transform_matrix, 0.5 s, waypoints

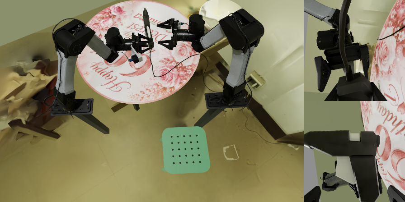R 327 -71 149, 20 97 -11, -27 -5 -96, 95. L 288 -19 129, 1 -100 0, -10 0 -99, 42. Camera -304 -16 863, 35 0 -94, -4 -100 -2
right matrix: 0.939 -0.275 0.205 0.327 -0.227 -0.053 0.972 -0.071 -0.256 -0.960 -0.112 0.149; gripper: 0.095
left matrix: -0.995 -0.104 0.007 0.288 -0.006 -0.003 -1.000 -0.019 0.104 -0.995 0.002 0.129; gripper: 0.042

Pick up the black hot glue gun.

right matrix: 0.933 -0.281 0.226 0.341 -0.249 -0.049 0.967 -0.030 -0.260 -0.959 -0.116 0.140
left matrix: -0.993 -0.114 0.016 0.289 -0.016 0.002 -1.000 -0.018 0.114 -0.993 -0.004 0.127; gripper: 0.026
